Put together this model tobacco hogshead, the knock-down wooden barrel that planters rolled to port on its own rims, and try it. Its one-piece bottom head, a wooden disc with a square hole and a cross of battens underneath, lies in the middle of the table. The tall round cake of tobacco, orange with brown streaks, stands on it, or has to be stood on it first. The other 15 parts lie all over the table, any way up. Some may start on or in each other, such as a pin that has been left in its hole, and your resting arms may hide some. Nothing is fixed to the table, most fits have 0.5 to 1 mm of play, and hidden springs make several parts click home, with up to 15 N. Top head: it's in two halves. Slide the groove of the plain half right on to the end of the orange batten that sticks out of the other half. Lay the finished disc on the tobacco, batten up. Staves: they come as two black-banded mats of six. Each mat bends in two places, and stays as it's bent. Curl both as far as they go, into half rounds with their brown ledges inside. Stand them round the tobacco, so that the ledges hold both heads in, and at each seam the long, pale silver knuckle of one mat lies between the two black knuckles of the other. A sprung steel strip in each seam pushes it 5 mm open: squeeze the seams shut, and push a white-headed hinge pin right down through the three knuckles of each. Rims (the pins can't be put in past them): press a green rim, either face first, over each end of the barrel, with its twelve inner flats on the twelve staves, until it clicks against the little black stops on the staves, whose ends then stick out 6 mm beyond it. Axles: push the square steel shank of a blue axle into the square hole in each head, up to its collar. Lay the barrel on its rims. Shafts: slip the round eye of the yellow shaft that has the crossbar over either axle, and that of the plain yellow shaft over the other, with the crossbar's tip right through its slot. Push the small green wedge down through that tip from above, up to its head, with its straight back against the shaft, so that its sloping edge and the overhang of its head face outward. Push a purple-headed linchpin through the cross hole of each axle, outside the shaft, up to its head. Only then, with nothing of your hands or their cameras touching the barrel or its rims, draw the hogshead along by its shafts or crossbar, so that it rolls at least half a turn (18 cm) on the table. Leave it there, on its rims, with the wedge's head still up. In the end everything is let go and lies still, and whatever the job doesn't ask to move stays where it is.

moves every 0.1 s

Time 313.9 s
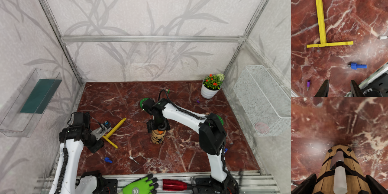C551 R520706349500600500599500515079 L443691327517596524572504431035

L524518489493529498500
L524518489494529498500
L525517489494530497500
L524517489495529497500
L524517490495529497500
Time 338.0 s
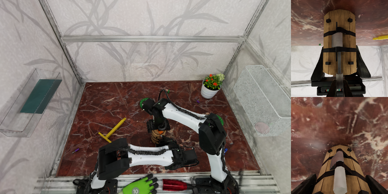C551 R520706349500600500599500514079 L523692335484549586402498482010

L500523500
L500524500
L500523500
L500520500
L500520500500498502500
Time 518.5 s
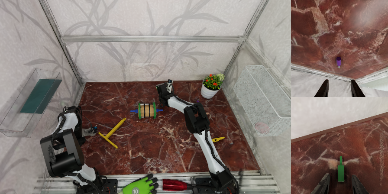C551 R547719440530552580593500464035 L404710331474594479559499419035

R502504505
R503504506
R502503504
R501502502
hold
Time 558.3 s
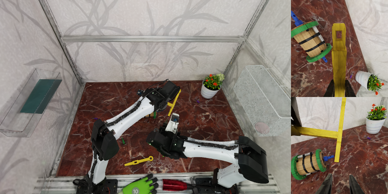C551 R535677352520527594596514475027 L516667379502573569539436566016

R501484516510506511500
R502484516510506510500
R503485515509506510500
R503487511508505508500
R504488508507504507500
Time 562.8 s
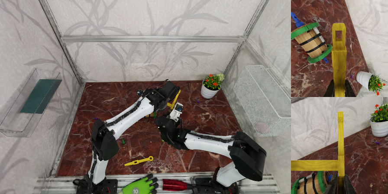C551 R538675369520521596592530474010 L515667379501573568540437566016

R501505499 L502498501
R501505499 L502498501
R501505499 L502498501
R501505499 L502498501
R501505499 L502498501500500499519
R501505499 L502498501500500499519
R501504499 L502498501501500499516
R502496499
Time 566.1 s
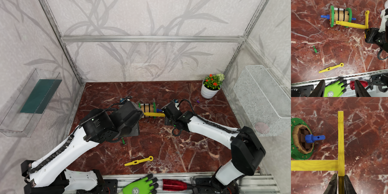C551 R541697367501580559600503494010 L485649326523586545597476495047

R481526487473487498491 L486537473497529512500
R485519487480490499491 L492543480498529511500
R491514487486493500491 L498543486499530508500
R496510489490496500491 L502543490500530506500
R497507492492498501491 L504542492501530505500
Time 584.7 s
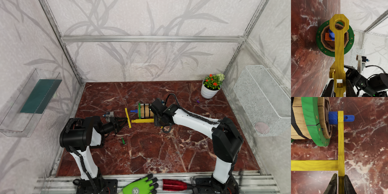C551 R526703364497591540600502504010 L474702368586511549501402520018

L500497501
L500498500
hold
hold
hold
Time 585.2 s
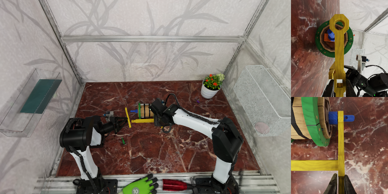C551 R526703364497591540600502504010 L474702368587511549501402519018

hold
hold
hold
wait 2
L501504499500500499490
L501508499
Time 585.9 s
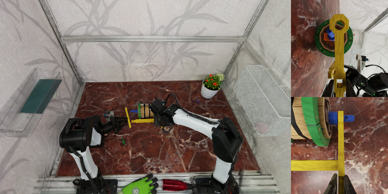C551 R526703364497591540600502504010 L474701368587510549501402518018

L501508499500499498490
L501512498
L502513497498499498490
L502514497498499498490
L504514496498498498490
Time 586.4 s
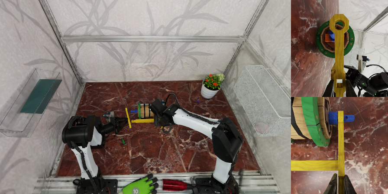C551 R526703364497591540600502504010 L475703368587508549500401517018

L506514496498498498490
L505511497498498499490
L502508499498497499490
L499506500498497499490
L499507499498497499490
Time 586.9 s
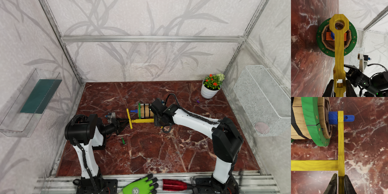C551 R526703364497591540600502504010 L476704367587507548499401516018

L499508499497497499490
L499509499497497500490
L500508499497498500490
L500504500
L500502500
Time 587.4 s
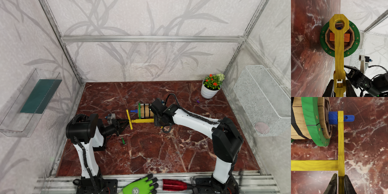C551 R526703364497591540600502504010 L476706367586508550498402519018

hold
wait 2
L501500499
L502500498
L502500498
hold
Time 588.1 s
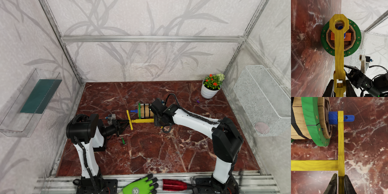C551 R526703364497591540600502504010 L476707367586508550499402519018

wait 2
L501499501
L503498501
L505498501
L506498501
L506498501
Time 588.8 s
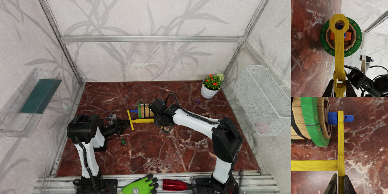C551 R526703364497591541600501503010 L478706367586509550499402519018

L506498501
L505498501
L503499501
L502498500
hold
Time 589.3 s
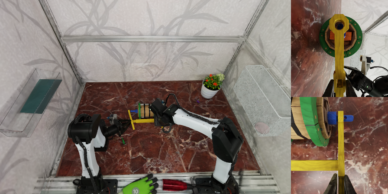C551 R526703364497591541600501503010 L479706367586509550499402519018

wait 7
L499499501
L498499502501500500490
L498499502502504499490
L499499502502508499490
L500499502502512498490
L503501500501515498490
R501501498 L503502498501512498490
R501502497 L502503497500508499490
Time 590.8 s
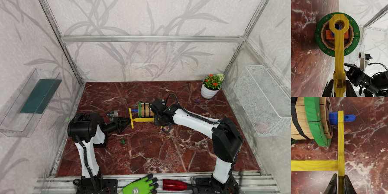C551 R526702365496591542600503502010 L479705369590506543498401517018

R501502496498498498491 L502504496500506499490
R501502497498498499491 L502504496500505499490
R501501497 L502503496500505499490
R501501497 L502503496499505500490
R501501498 L502503497499504500490
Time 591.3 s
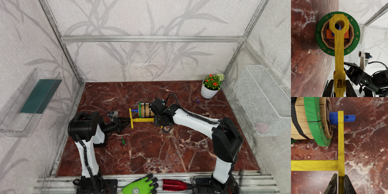C551 R526703365497591541600503502010 L479705369591505541498401517018

R501501498 L502503497499504500490
R501501498 L503502497
R500501498 L502502497
L502502497
L502502497
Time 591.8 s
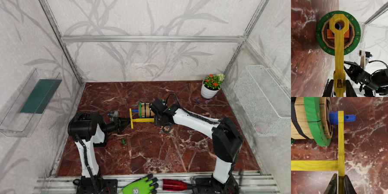C551 R526703364497591541600502502010 L479706369592505539499401516018

L502501497
L502501498
L501501498
L501501498
R498500500 L499498502
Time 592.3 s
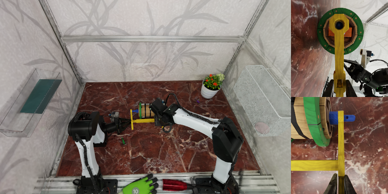C551 R527703364498591540600500504010 L480706367593505537499402518018

R497500500 L499498502
R497500500 L499499502
R497500500 L499499502
R498500500 L499499502
R498500500 L499499502
R498500500 L499499502
R498500500 L499499502
R498500500 L499499502
R498500500 L504499501501500500490
R498500500 L509500500501503500490
L513500500501505500490
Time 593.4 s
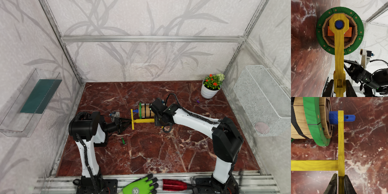C551 R527703364498592540600501504010 L481706368593505536499402518018

R498500501 L513501500501506500490
R497500501 L515500499501507500490
R497500501 L517501498501508500490
R489498501501498504491 L518500495501509500490
R482497500501497506491 L518500491501510499490
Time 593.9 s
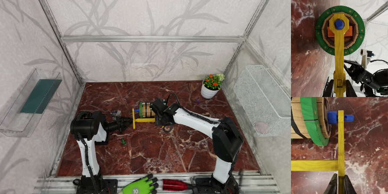C551 R528703365500592540600500501010 L482706369594505535499402517018

R475495500502495509491 L518499488500511499490
R468493500502494511491 L519499485500512499490
R468493500502494512491 L519499485500511499490
R468493500502494511491 L519499485500511499490
R468493500502494511491 L518499485500511499490
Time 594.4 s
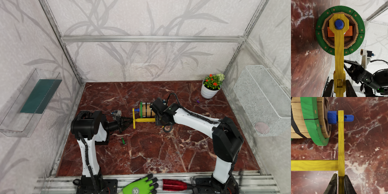C551 R528703364500592540600500501010 L483707369594505534499402517018

R468493500502494511491 L518499485500511500490
R474495500502495509491 L516499487500510500490
R478496500501496508491 L515499488500509500490
R481496500501497507491 L514499489500508500490
R484497500501497506491 L513499490500508500490
R487498501501497505491 L512500491500507500490
R489499500501498504491 L511500492500506500490
R492500500500498503491 L510500493500506500490
R494500500500499502491 L509500494500506500490
R494500500 L509500494500506500490
R494500500 L510500493500506500490
R494500500 L510500494500506500490
R494500500 L509500494500506500490
R494500501 L509500494500506500490
R493500500 L509500494500506500490
R493500500 L509500493500506500490
R493500500 L509500493500506500490
R493500500 L507500495501508500490
R494500501 L504501497502510499490
R493500501 L502501498502511499490
R493500500 L500501498503511499490
R493499501501498502491 L498501498502507500490
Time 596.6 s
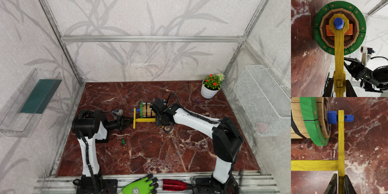C551 R529703364500592540600500501010 L483707370596503527499401516018

R493499501 L498501498501504500490
R494500501 L502501497
R495500502 L505501498
R495499502 L507501498
R495500502 L509501498
R495499502 L511501498
R495499502 L512501499
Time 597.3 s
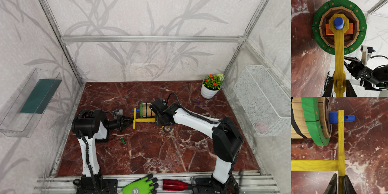C551 R528703364500592540600500501010 L484706369597503525498401516018

R487497501501497505491 L513501496502503501490
R480496501502496507491 L513500494502504501490
R475494501502495509491 L513500493502505501490
R475494501502496509491 L511500493502505501490
R475494501502496509491 L510500493502505501490
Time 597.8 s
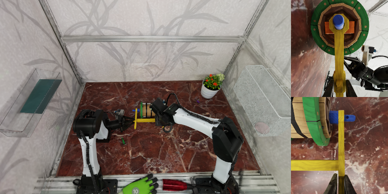C551 R528703364500592540600500502010 L486707369597503524499401516018

R476494502502496509491 L510500494502505501490
R476494502502496509491 L510500494501505501490
R476494502502496509491 L509500494501504501490
R480495502502497508491 L508500495501503501490
R483496502502498506491 L506500497501503501490
R486497502501498505491 L505500498501502501490
R489497502501499504491 L504500499
R492498502501499503491 L503500500501501501490
R495499502 L502500501501500501490
R496499502501500502491
R495499502
R495499502 L502500501
R495499502
R495499502
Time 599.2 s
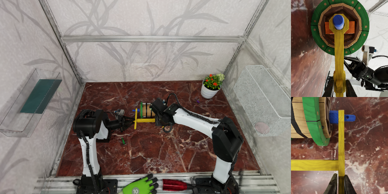C551 R528703364500592540600499502010 L486707369597503524499401516018

R495499502
R495499502
R495499502
R495498502
R495499502 L505500500501497501490
R495498502 L508500499500494502490
R495498502 L508500499500494501490
R495498501 L507499499500495501490
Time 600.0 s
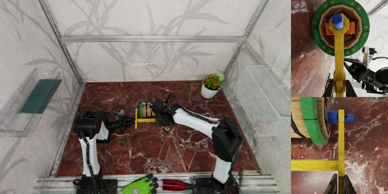C551 R529703364501592540600499501010 L486707369596504528499401515018

R494498502501499503491 L506499499
R493498501501499503491 L505499498
R495499501 L503499498
R496499500500499501491 L502499499
R497500500 L502499499
R498500500500500500491 L502499498
L502499498
L502499498
L502499498
L502499498
L502499498499499500528
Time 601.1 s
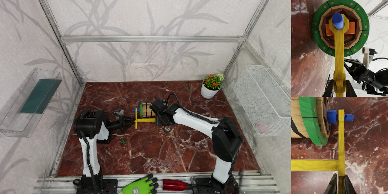C551 R529703364501592540600499501010 L486707370596504529499401515020

L502499498499499500528
L502499498499499500523
R506500501 L494498503500497500500
R508500501 L492498506500496500500
R508500501 L492497506501496500500
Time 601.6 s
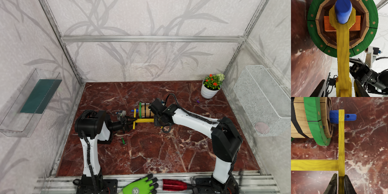C551 R526703364498592540600501503010 L489707368596504527500401516045

R508500501 L487497502500497500500
R508500501 L482498497
R507506499507501498491 L472498492
R505512497514501498491 L466499486
R505519496520501499491 L478496482495502501500
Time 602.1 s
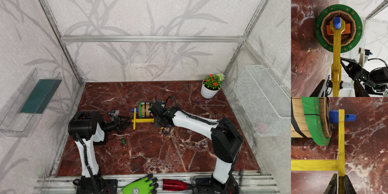C551 R526705364499588547600500503010 L478706368594504534499401516045

R505519495522501499491 L493492480491501502500
R504520498523502500491 L505493479485499504500
R504520501524502500491 L507500479479497506500
R504519502524502500491 L505511481474493509500
R504519502523502500491 L503519481471491511500
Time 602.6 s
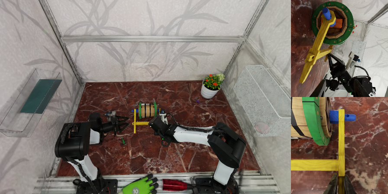C551 R526713363498572570600499503010 L477698362591514538504404526045

R504516503520502500491 L502525479470490513500
R504514504518502500491 L501527478470490514500
R504509503512501499491 L501528477471491517500
R505505501507501499491 L500527477473491518500
R505502499504501499491 L499523479476491520500
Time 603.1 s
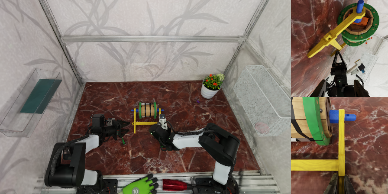C551 R526717365498560580600500502010 L478702354582541541516416552045

R506502498503501498491 L497518482479491522500
R506502498503501498491 L496515484482492524489
R506502497502501498491 L495514484483492525489
R506502497 L494515483484492525493
R506502498 L493514483485492526500
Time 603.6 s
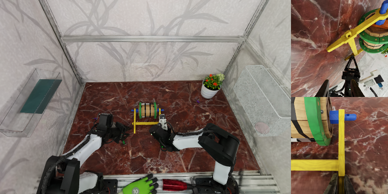C551 R526717364497558581600500503010 L478705348564567537534432565034

R506502498 L492513484488492527500
R505502498 L491511485491492527500
R505502498 L490509485493493528500
R505502498 L489508486495493528500
R505502499 L489506488498494528500
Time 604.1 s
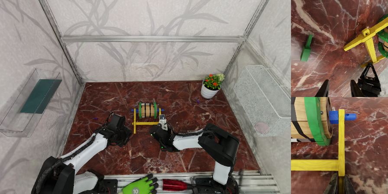C551 R526717364498558582600500503010 L479708341539586534551450569034

R505502499 L488506488500494529500
R504502499 L487506489501495529500
R504502499 L487506490502495529500
R504502499 L486506491504496529500
R504502499 L486505490506497530500
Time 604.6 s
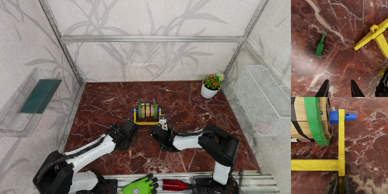C551 R526717364498557582600500503010 L478709336512592538566465566034

R504502499 L486504491508498529500
R504502499 L486502492510499529500
R504502499 L485501493512499528500
R504502499 L485500494513500528500
R504502499 L485500495514501527500
